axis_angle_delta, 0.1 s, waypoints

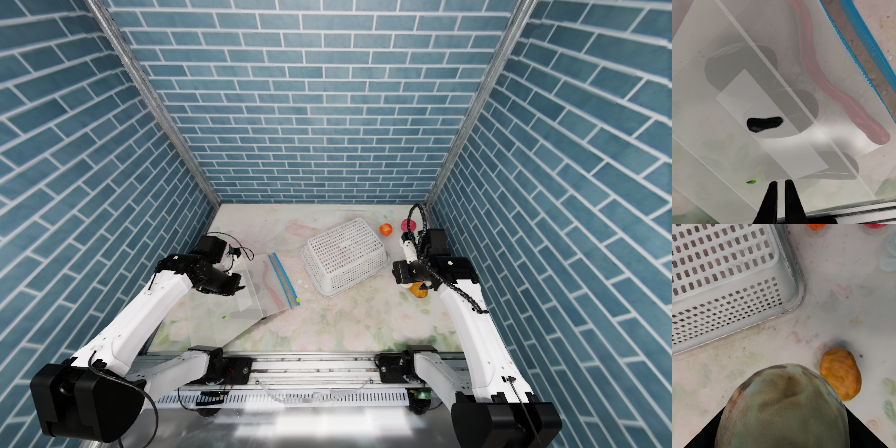R 253 -294 188, 45 8 -89, 16 -99 -1, 68. L 220 278 127, 18 -6 -98, -14 -99 3, 7. Camera -57 -61 801, 64 -1 -77, -1 -100 1

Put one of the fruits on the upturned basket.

right position: 3.1 3.2 1.4; rotation: 0.03 -0.65 -0.76 3.7; gripper: 2.7
left position: 0.0 0.0 0.0; rotation: -0.52 -0.19 0.83 0.3; gripper: 0.6
